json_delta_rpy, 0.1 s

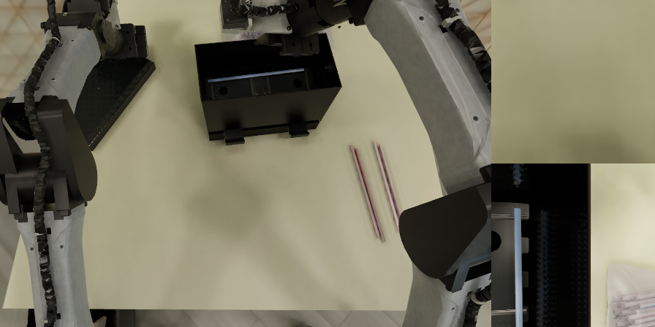R 497 -22 220, 36 52 -78, 87 11 48, 23. L 647 268 14, 59 5 -81, 7 -100 0, 91. Camera 111 28 641, 37 -5 -93, -3 -100 4

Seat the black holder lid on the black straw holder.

{"right": {"grip": 0.25}, "left": {"position": {"x": -2.0, "y": 0.4, "z": 1.0}, "rotation": {"roll": -0.1, "pitch": 0.4, "yaw": 0.0}, "grip": 0.98}}
